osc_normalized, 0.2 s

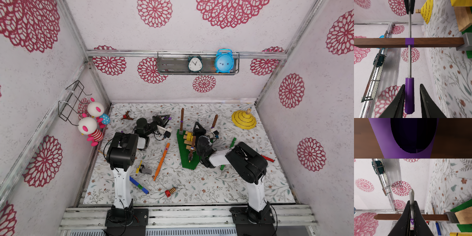R 458 -60 147, 100 4 0, 0 0 -100, 6. L 509 116 144, 62 -78 -1, 0 1 -100, 29. Camera -93 83 909, 62 -3 -79, -2 -100 2

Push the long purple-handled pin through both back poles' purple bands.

[0.000, 0.000, 0.000, 0.000, 0.000, 0.000, 0.90, -0.077, 0.076, -0.009, 0.003, 0.010, -0.012, 0.34]
